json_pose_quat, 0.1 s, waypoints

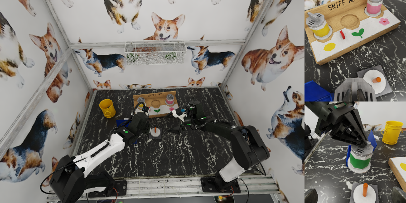R 298 -36 173, -3 98 -21, 100 3 1, 90. L 313 94 168, 72 -27 -64, -38 -93 -3, 8. Camera -119 58 878, 64 -1 -77, -3 -100 -1
{"right": {"position": [0.298, -0.036, 0.173], "rotation": [0.449, -0.540, -0.560, -0.439], "gripper": 0.090}, "left": {"position": [0.313, 0.094, 0.168], "rotation": [0.069, 0.887, -0.179, 0.419], "gripper": 0.008}}

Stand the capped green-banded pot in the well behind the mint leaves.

{"right": {"position": [0.298, -0.036, 0.172], "rotation": [0.452, -0.538, -0.559, -0.440]}, "left": {"position": [0.394, 0.062, 0.196], "rotation": [0.100, 0.866, -0.192, 0.450], "gripper": 0.000}}
